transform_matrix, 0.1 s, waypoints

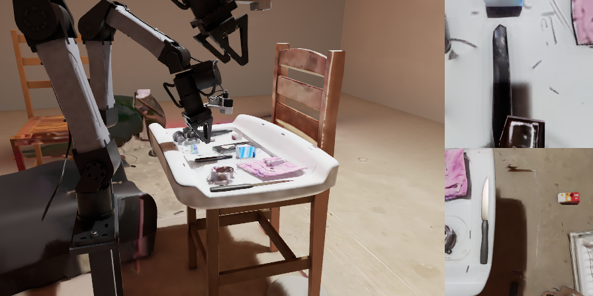R 272 -268 323, 48 0 -88, 0 -100 0, 92. L 301 80 78, 31 0 -95, 6 -100 2, 25. Camera 56 -914 345, 27 92 -28, 96 -29 -1
right matrix: 0.876 -0.001 0.483 0.272 -0.003 -1.000 0.004 -0.268 0.483 -0.005 -0.876 0.323; gripper: 0.092
left matrix: 0.948 0.058 0.314 0.301 0.063 -0.998 -0.005 0.080 0.313 0.024 -0.949 0.078; gripper: 0.025

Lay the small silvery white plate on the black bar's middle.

right matrix: 0.875 -0.001 0.483 0.272 -0.003 -1.000 0.004 -0.268 0.483 -0.005 -0.875 0.323
left matrix: 0.941 0.059 0.334 0.309 0.057 -0.998 0.016 0.091 0.335 0.004 -0.942 0.058; gripper: 0.022
